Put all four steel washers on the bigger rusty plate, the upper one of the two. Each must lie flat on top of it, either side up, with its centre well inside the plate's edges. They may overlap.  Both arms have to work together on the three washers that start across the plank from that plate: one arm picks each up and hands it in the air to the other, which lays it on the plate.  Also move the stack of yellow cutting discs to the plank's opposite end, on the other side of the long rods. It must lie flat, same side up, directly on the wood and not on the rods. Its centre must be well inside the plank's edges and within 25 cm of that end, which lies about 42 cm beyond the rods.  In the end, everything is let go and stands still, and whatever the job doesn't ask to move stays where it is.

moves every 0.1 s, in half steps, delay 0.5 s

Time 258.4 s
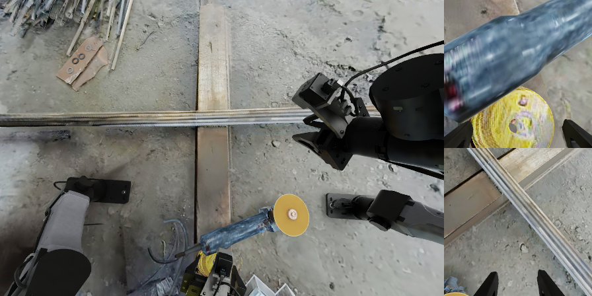C580 R541590273456581539559493580040 L491624200512590543595501470091

L498522500504500506474
L502522498502500504481
L502522498502500504481
L500522498502500504481
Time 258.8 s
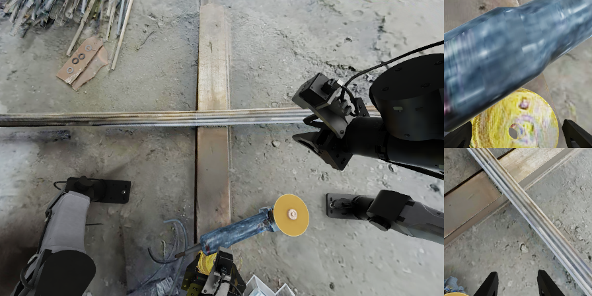C580 R541590273456581539559493580040 L491626200510589544595504470091

L502522498
L502522498
L500522498
L500522498
L502522498
L502522498
L502522500
L502522498
L500522498
L502522498
L500522498
L500522498
L500522498
L502522498
L502522498
L502494498
L502468496
L502422492492504494490
L494378494485508487490
L483348523481510485490
L481360525483510487490
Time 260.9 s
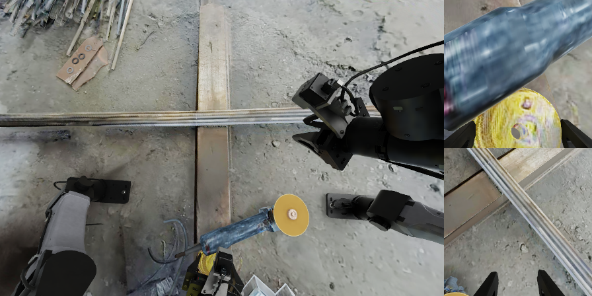C580 R541590273456581539559493580040 L491626200510589545595505470084

L480352545481510489490
L478386575488508499490
L479406605492504504490
L477420613492504506490
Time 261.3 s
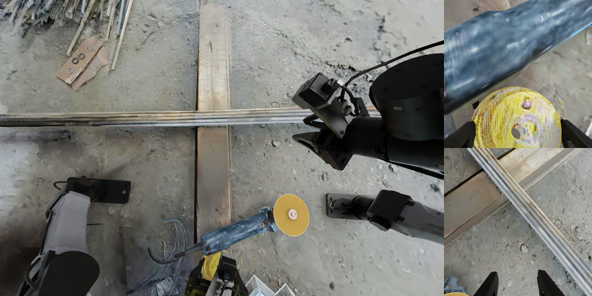C580 R541590273456581539559493580040 L493622198514590542595499469084

L477426605492506506490
L475436595492508508490
L474446591492508508490
L472456593494508510490
